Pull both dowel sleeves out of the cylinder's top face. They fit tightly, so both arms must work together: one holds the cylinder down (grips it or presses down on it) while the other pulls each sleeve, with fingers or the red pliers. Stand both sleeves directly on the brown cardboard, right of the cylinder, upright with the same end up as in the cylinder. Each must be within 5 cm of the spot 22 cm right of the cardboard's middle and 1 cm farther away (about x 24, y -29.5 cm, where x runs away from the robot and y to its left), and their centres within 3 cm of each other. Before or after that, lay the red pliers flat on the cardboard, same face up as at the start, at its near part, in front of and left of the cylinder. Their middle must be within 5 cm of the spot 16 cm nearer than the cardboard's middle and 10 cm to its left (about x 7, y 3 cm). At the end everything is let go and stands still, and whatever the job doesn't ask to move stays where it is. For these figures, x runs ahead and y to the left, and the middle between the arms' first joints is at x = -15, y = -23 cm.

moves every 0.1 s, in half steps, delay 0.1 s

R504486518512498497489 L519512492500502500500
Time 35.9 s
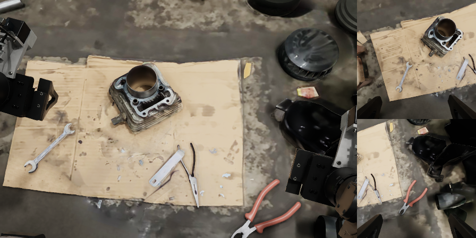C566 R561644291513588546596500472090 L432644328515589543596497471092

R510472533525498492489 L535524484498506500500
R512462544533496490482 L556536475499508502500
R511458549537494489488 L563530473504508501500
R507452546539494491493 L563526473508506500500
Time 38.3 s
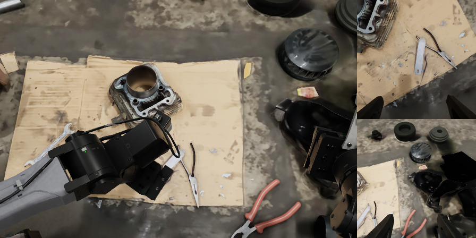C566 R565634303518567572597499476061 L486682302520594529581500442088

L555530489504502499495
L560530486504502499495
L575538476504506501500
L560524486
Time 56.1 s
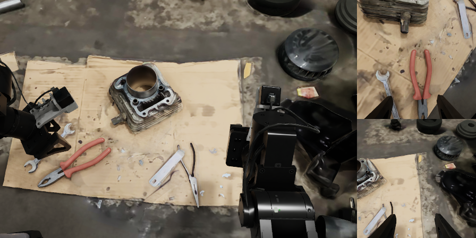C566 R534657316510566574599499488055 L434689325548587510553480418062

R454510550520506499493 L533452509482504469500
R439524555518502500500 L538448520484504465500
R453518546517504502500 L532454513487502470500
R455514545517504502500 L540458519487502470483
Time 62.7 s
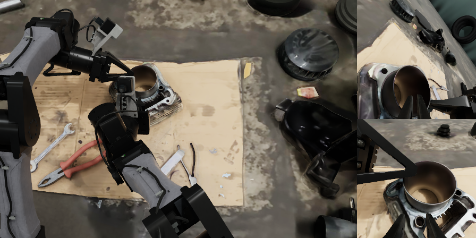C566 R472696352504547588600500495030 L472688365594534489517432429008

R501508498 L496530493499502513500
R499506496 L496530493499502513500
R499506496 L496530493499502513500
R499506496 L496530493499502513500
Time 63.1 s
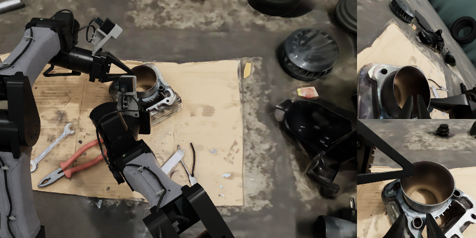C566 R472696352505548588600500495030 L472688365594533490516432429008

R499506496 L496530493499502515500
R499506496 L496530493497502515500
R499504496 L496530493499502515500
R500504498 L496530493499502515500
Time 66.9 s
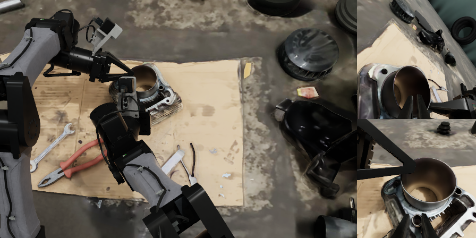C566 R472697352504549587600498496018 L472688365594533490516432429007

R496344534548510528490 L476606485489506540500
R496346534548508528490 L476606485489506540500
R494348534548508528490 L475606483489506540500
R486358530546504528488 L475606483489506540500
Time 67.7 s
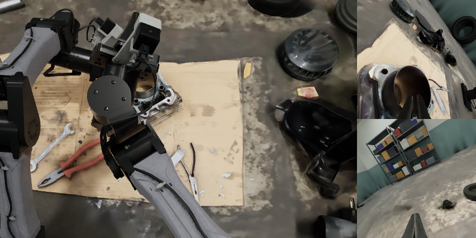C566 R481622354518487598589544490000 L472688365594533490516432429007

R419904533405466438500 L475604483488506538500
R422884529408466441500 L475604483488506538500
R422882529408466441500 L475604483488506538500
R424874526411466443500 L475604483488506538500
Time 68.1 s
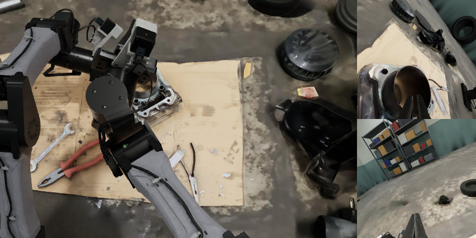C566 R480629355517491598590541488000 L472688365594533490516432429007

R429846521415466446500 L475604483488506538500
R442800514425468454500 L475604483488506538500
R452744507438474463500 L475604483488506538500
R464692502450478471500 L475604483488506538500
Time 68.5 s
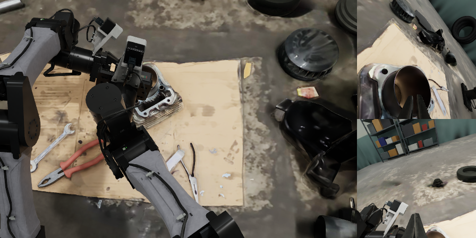C566 R475654358510510599596526488000 L472688365594533490516432429007

R471646501462484478500 L475604483488506538500
R484596500474490486500 L475604483488506538500
R492560500483494490500 L475604483488506538500
R498530499490498494500 L475604483488506538500
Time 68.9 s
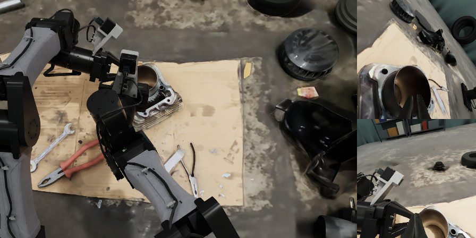C566 R472669358504523597598517492000 L472688365594533490516432429007

R502516500495500497500 L478588487489506533500
R502514500 L483576488492504529500
R504514499 L486566491492504527500
R504514499 L488558491493504522500
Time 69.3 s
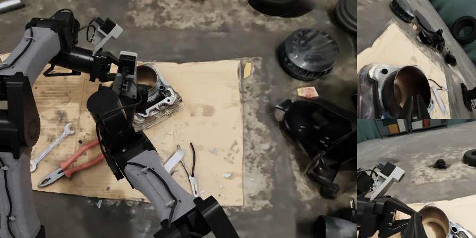C566 R472670358504523597598517492000 L472688365594533490516432429007

R504512499 L488558493493504522500
R504512499 L488552493494504520500
R502510500 L490546492496504519500
R502508501 L490540494496504517500
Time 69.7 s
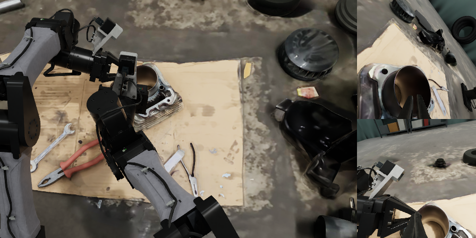C566 R472670358504524597598516492000 L472688365594533490516432429007

R500506502 L493534496497502515500
R500502500 L493528496497502513500
L495528495497502513500
R500496500 L495528495497502513500
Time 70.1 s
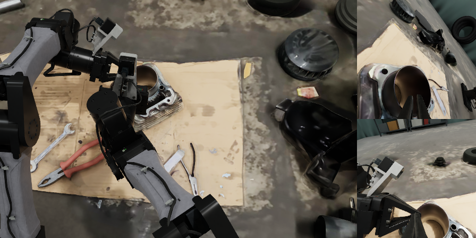C566 R472672358504525597599515492000 L472688365594533490516432429007

R502496501 L495528495497502513500
R502496501 L493528496497502513500
R502496500 L493528496497502513500
R500496500 L495528495497502513500
R500496500 L495528495497502513500
L493528496497502513500
R500496500 L495528495497502513500
R500496500 L495528495497502513500
R500496500 L493528496497502513500
L493528496497502513500
R502496500 L495528495497502513500
R502496501 L495528495497502513500
R502516489491498496514 L495528495497502513500
R501538477483496490509 L493528496497502513500
R503556469476496485518 L493528496497502513500
R502558465474494484510 L495528495497502513500
R498548466476494487507 L495528495497502513500
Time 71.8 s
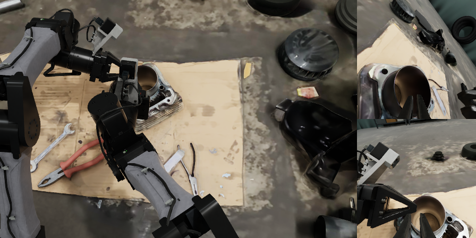C566 R473679356505534594599508491020 L472688365594533490516432429007

R495534468479492490500 L493528496497502513500
R494522475484494493500 L493528496497502513500
R493514477486494495508 L495528495497502513500
R491510480489494496508 L495528495497502513500
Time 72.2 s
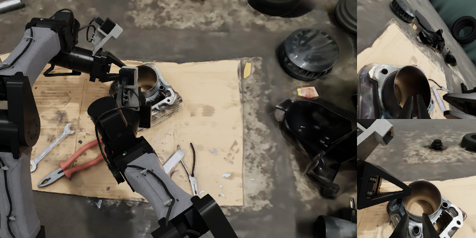C566 R474685353507542591600502491023 L472688365594533490516432429007

R489508480491492498505 L493528496497502513500
R489506480491492498500 L493528496497502513500
R489506480491492498500 L493528496497502513500
R489508480491494498500 L493528496497502513500
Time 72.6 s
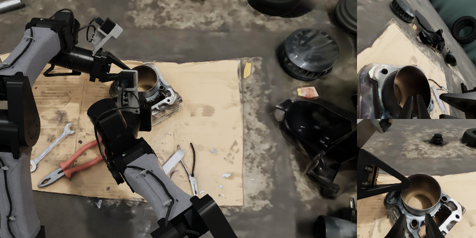C566 R474688351507546589600499492028 L472688365594533490516432429007

R490502482494494499500 L495528495497502513500
R490498486496494501500 L493528496497502513500
R491494488497494503500 L495528495497502513500
R489492490499494502500 L495528495497502513500
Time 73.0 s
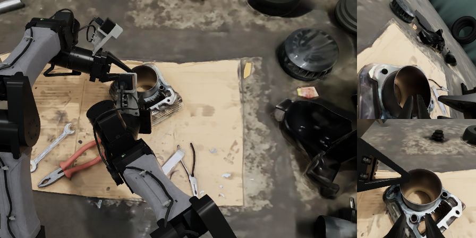C566 R474689350507547588600498493028 L472688365594533490516432429007

R490490492 L493528496497502513500
R492488492 L493528496497502513500
R492488492 L495528495497502513500
R492486494 L495528495497502513500
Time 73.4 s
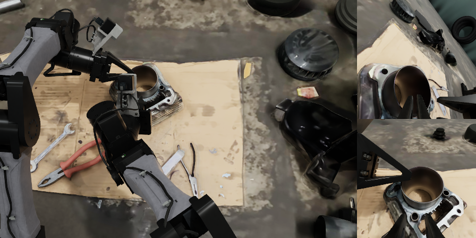C566 R473691349506549587600498495028 L472688365594533490516432429007

R495482497 L495528495497502513500
R498480500 L493528496497502513500
R500484502 L493528496497502513500
R500492502 L495528495497502513500
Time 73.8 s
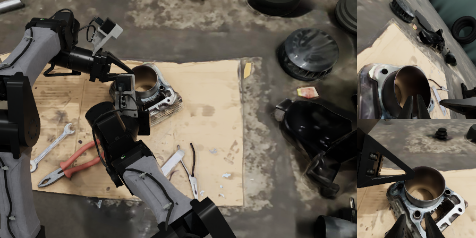C566 R473688349504548588600499496028 L472688365594533490516432429007

L493528496497502513500
L493528496497502513500
L495528495497502513500
R504512507492512500500 L493528496497502513500
R506524515486522501500 L493528496497502513500
R504520518488520501500 L495528495497502513500
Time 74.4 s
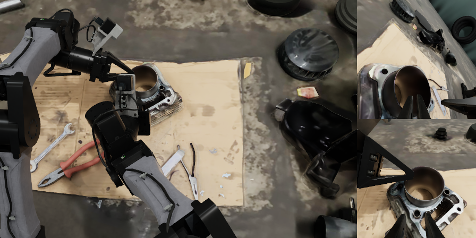C566 R473688349506550586600500494028 L472688365594533490516432429007

R505536519487524499500 L495528495497502513500
R511562510483524496500 L493528496497502513500
R511568510482522494500 L493528496497502513500
R510562508486516493500 L493528496497502513500
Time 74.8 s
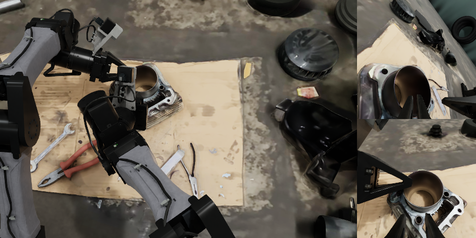C566 R473689351511554583599502485028 L472688365594533490516432429007

R508552508490512494500 L495528495497502513500
R507544511494508493500 L495528495497502513500
R505544513496508493500 L495528495497502513500
R505544513496506493500 L493528496497502513500
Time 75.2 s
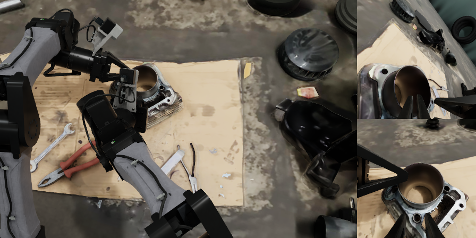C566 R473692351513557581598502483028 L472688365594533490516432429007

R506542515499506494500 L493528496497502513500
R505536513499506494500 L495528495497502513500
R505532513499506496500 L495528495497502513500
R506530515499506496500 L493528496497502513500
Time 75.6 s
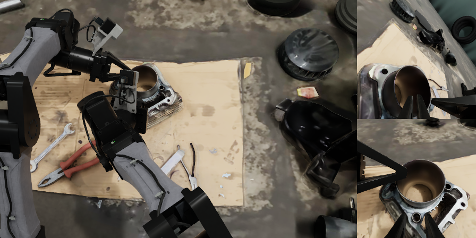C566 R473693351514557581598501482028 L472688365594533490516432429007

R506530515499506496500 L495528495497502513500
R505530513499506496500 L493528496497502513500
R505530513499506496500 L493528496497502513500
R505526511501506496500 L495528495497502513500
R502510510 L495528495497502513500
R500494510 L495528495497502513500
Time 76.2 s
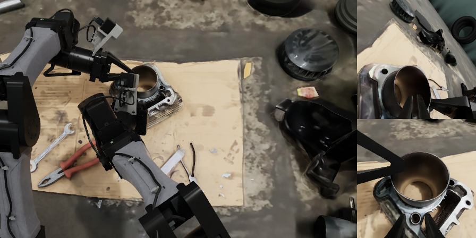C566 R473698352517558580598498480028 L472688365594533490516432429007

R499496506 L495528495497502513500
R499496504 L493528496497502513500
L493528496497502513500
L495528495497502513500
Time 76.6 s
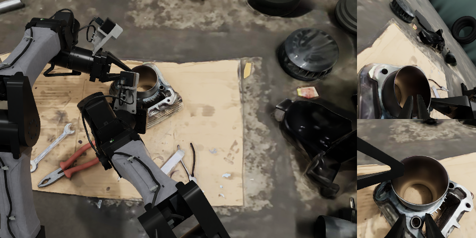C566 R473697352517557581598499480028 L472688365594533490516432429007

L495528495497502513500
L493528496497502513500
R500502500498498500472 L493528496497502513500
R500502500498498500472 L493528496497502513500
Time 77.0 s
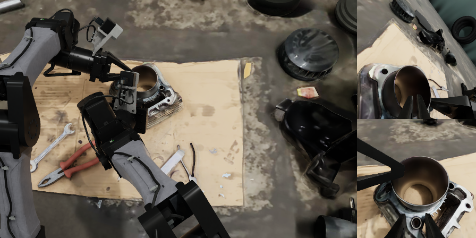C566 R474697352518556581598498479013 L472688365594533490516432429007

R498502499498498500488 L493528496497502513500
R496502499498498500489 L495528495497502513500
R496502499498498500489 L495528495497502513500
L495528495497502513500
L493528496497502513500
L493528496497502513500
L495528495497502513500
L495528495497502513500
L493528496497502513500
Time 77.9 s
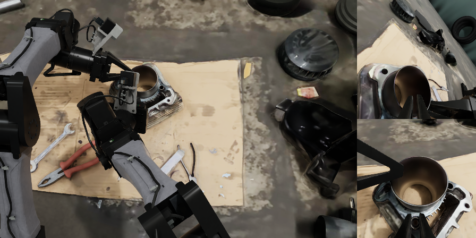C566 R474697352518557580598498479012 L472688365594533490516432429007

L493528496497502513500
L493528496497502513500
L495528495497502513500
L493528496497502513500
L493528496497502513500
L493528496497502513500
L495528495497502513500
L488554493495504522500
L483578490490504529500
R497482507507502503490 L483580490490504529500
R497462513512502505490 L483580490491504531500
R495434522521506510490 L481588488489506533500
R495404530530508514490 L478598487490506535500
R490378537540508519490 L476606485488506538500
R492376537540510519490 L476606485489506540500
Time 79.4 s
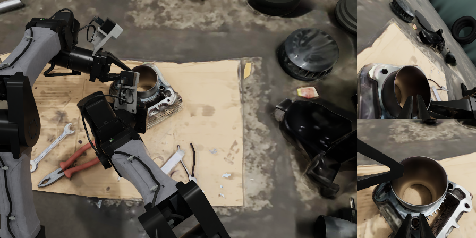C566 R474697352518557580598498479012 L472688365594533490516432429007

R492346543549512523490 L476606485488506538500
R491348541549512523490 L476604485488506538500
R494348543547512524490 L476604485488506538500
R494348543547512524490 L476606485488506538500
R494348543547512524490 L476606485488506538500
R491348541547512524490 L476604485488506538500
R491348541547512524490 L476604485488506538500
R491352541547512524490 L476606485488506538500
R493354541547512524490 L476604485488506538500
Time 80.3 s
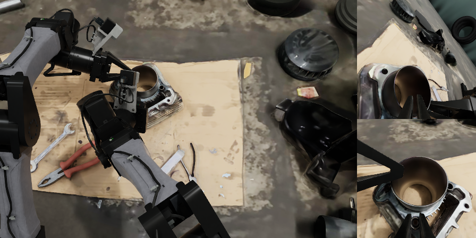C566 R474697353518558580598498479012 L472688365594533490516432429007

R493358541548512522490 L476606485488506538500
R493362541549510523490 L476606485488506538500
R502402524535506518490 L476604485488506538500
R516518498502504500490 L476604485488506538500
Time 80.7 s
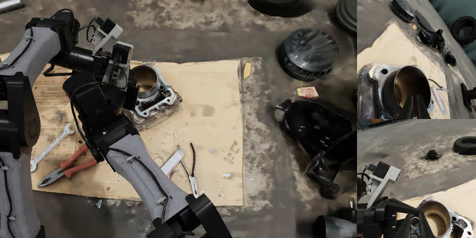C566 R471656360515526595593528477012 L472688365594533490516432429007

R509610496477500483490 L476604485488506538500
R501646494466494477490 L476604485488506538500
R496652493462492476490 L476606485488506538500
R494656493459490475490 L476604485488506538500
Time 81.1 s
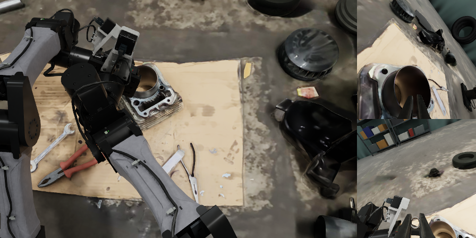C566 R472651361519520596591533476012 L472688365594533490516432429007

R494658491459490475490 L476604485488506538500
R492658492459490475490 L476604485488506538500
R492658494459488475490 L476604485488506538500
R494656491459490475490 L476604485488506538500
R496650491462490476490 L476604485488506538500
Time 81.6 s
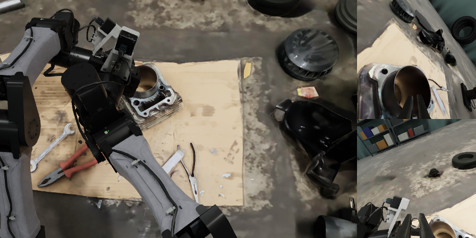C566 R472653361518521596592531475012 L472688365594533490516432429007

R498630490466492477490 L476604485488506538500
R500584490475494483490 L476604485488506538500
R502532491488498493490 L481590488491506533500
R503498495 L483576490492504529500
